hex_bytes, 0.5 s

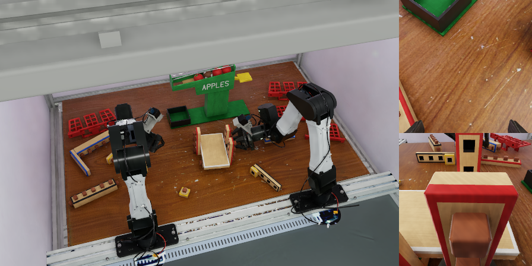R 127 1117 970, -95 27 -13, -13 0 99, 31. L -155 1090 953, 45 73 51, 79 -7 -60, 71. Camera 1164, 1 74 67, 100 -1 0

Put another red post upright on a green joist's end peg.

800800800800800800FFF7E7657832A8A84B5F0352
